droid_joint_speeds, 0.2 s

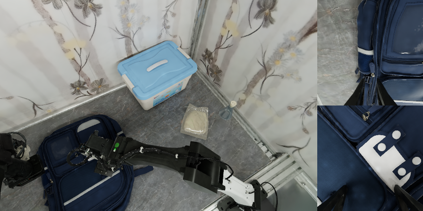R joints 45 136 113 -40 -2 -4, 395 104 56, 29 35 -89, 76 -64 0, 85. L joints 4 129 116 -75 1 -1, 448 335 101, 5 0 -100, 9 -100 0, 23. Camera 145 -9 787, 44 -24 -87, -48 -88 0

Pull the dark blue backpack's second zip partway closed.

[-0.01, 0.00, 0.01, 0.00, 0.00, -0.01, 0.11, 0.00, -0.01, -0.15, 0.14, 0.00, -0.01, 0.77]
